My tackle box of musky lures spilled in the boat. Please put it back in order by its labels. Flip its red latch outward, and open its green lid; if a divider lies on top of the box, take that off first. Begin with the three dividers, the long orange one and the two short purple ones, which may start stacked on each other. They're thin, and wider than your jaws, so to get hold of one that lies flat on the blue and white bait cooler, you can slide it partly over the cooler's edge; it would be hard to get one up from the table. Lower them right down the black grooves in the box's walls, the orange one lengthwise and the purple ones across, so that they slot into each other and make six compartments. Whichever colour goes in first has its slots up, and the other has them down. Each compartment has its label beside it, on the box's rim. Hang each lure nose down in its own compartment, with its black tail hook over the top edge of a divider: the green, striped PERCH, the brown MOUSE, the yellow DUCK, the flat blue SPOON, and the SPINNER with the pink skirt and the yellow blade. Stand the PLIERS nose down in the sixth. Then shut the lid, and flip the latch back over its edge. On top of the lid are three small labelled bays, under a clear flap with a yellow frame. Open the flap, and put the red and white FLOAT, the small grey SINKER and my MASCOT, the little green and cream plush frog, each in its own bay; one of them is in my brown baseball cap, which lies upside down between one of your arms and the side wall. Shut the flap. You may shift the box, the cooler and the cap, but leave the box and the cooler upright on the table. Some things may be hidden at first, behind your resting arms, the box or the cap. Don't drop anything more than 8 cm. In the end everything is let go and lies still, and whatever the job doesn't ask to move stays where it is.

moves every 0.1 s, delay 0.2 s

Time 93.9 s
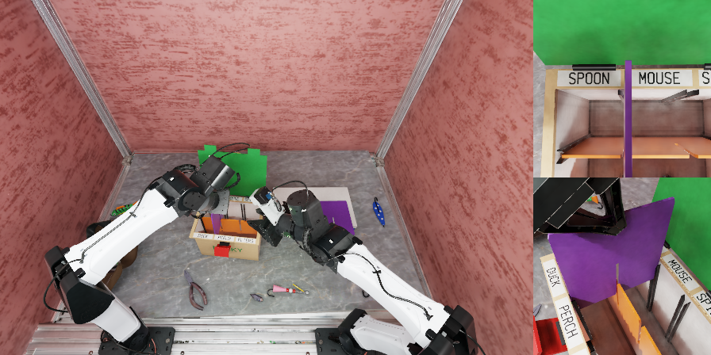C551 R492659342423543548553500585035 L464667356504584554599502489003

L502533501502500496497
L502535501502500496498
L502535501502501496498
L501528500502501496497
L501521499501501497498
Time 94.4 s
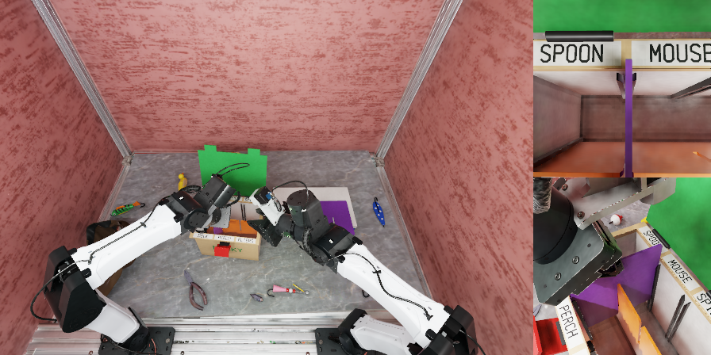C551 R492659342423543548553500585035 L463685355503584554599502490003

L501511499
L501510499
L501510499
L501510499
L501510499
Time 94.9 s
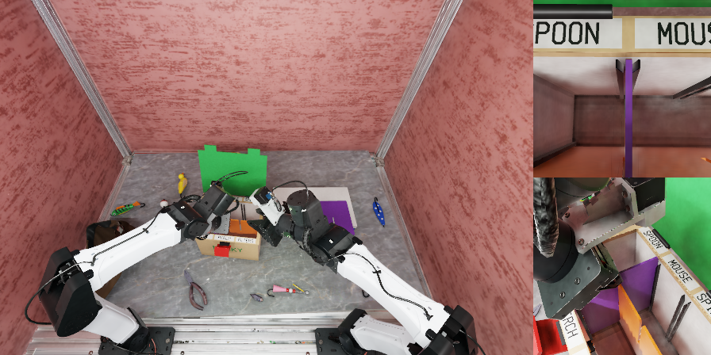C551 R492659342423543548553500585035 L463688355506583556599500490003

L501510499
L501510499
L501510499
L501510499
L501510499
L501510499
L501510499
L501510499
R511501509506506497505 L501507499498501500524
R521502518511512494505 L500504498498501500524
R536509527520518487500 L499501498497501501517
R547511533528522482500 L491499498497499504500
R552516532532522476500 L490490496497499504500
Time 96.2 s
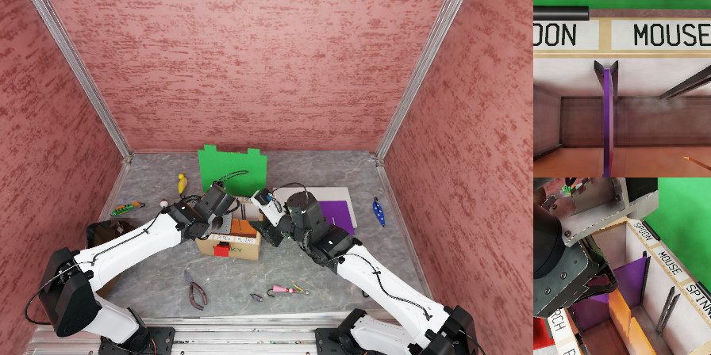C551 R496663344429545554558492581040 L465688355509582556599497488025

R554520532534522472500 L490481494497499504500
R552523528532521468500 L491468494498499504500
R550524523531520466500 L492459494499499503500
R549522516529518464500 L493462494499499502500
R547522510527517463500 L493470493499499502500
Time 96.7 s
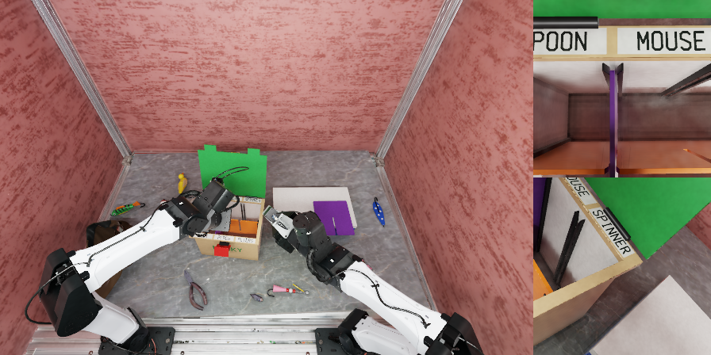C551 R515680351462545581561446558040 L464680355508583555599498488025

R546519505524518464500 L492485493498499503500
R546517501521519464500 L493493493498499503500
R546514497518520466500 L493497495
R547510494516521468500 L495496496
R545504493515523472500 L496495497
